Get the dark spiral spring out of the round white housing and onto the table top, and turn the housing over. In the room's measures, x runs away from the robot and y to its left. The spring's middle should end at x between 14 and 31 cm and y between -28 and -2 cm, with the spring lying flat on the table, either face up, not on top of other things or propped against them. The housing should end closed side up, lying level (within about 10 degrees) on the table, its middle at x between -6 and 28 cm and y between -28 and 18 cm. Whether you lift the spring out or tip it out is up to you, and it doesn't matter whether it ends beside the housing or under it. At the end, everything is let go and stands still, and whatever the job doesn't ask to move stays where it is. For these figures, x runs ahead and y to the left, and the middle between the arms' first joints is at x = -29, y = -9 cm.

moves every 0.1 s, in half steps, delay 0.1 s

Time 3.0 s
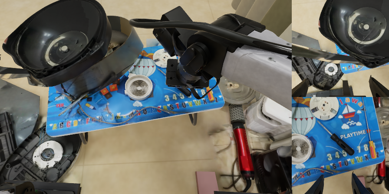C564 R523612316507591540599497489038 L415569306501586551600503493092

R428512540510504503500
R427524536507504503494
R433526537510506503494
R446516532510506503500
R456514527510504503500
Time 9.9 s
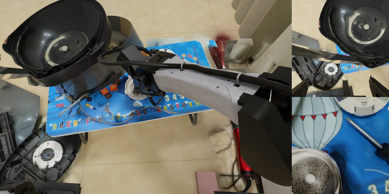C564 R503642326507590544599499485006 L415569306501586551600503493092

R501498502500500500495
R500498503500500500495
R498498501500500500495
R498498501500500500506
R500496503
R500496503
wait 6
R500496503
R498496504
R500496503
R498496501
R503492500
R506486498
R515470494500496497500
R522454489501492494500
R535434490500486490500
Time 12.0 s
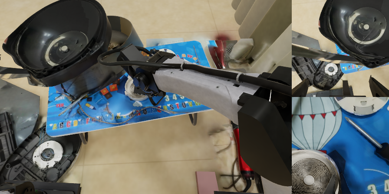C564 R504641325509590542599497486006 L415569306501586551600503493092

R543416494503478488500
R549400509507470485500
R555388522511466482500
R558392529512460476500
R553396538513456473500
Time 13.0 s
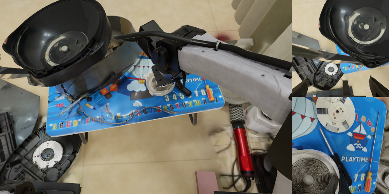C564 R524626331521587545588464529006 L415569306501586551600503493092

R531410559523452471500
R531410556522452469500
R533412555521452468500
R534418550521454468500
R533426543520454466500
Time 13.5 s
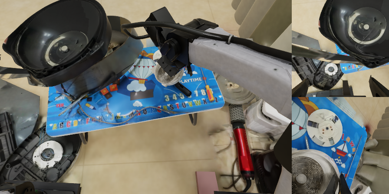C564 R529619344521578559569446548006 L415569306501586551600503493092

R532438534521454465500
R530446528521454465500
R529450523522456462500
R528450522523456464500
R525450521523456464500
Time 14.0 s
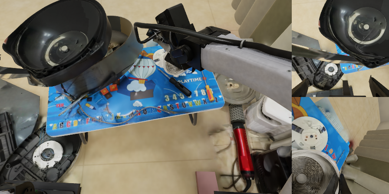C564 R532616353515565574542428555006 L415569306501586551600503493092

R525452521523456464500
R521454519523456464500
R517456517521454465500
R512458513523452466500
R508458511524452468500
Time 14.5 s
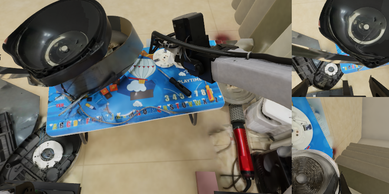C564 R537614361508551586513414550006 L415569306501586551600503493092

R504462502525452470500
R499468496529450472500
R495472486530450473500
R493476480531450475500
R488478477532452477500
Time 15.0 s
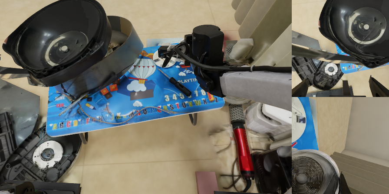C564 R539614363492535593488407534006 L415569306501586551600503493092

R485480476534452478500
R485490476534458478500
R485506476531464478500
R484524475526474478500
R487528475524482482500
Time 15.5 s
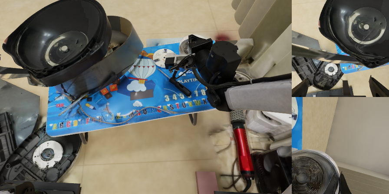C564 R538611361475512596474404505006 L415569306501586551600503493092

R489516478521488488500
R490512480520490490500
R493506480523492491500
R494508482519494491500
R494510482511494492500
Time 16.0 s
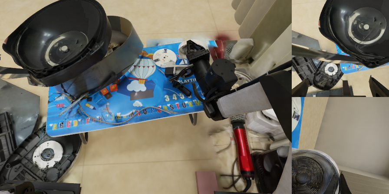C564 R538614359473499596469405490006 L415569306501586551600503493092

R495500486508494494500
R496492488506494495500
R495492489505494496500
R495492489503494498500
R495492489504494499500
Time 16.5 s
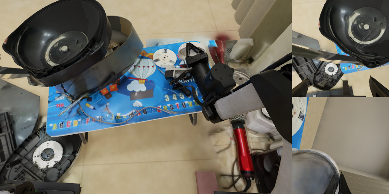C564 R538615359473497596467406488006 L415569306501586551600503493092

R495492489504494499500
R495492489504494499500
R495492489502494499500
R495492489502494499500
R495490489503494498500
R495490489503494498500
R495490489502494499500
R495492489
R495482489503494500500
R496474491
R495454494502494499500
R495432496503494500500
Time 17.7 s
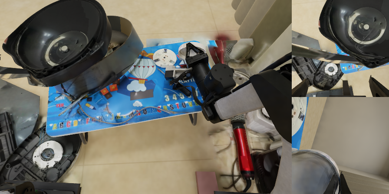C564 R538615359473499596466406489006 L415569306501586551600503493092

R481422491504486502500
R471414487506480508500
R449418478503468515500
R433428469500458520500
R421440463496450522500
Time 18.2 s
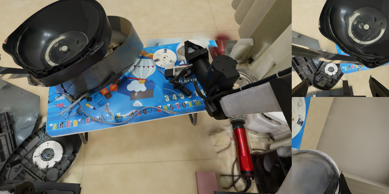C564 R534612358464506593468405494006 L415569306501586551600503493092

R412444457493446525500
R404444453493444527500
R398442451493440527500
R396444452491440529500
R399444450490440527500
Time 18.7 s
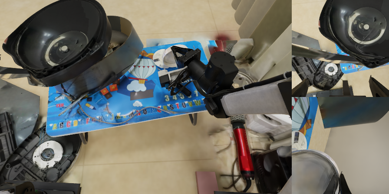C564 R519614352438511578481402500006 L415569306501586551600503493092

R401446448490440527500
R402454447489440525500
R408470451489448523500
R417492454489456518500
R440498462492468513500
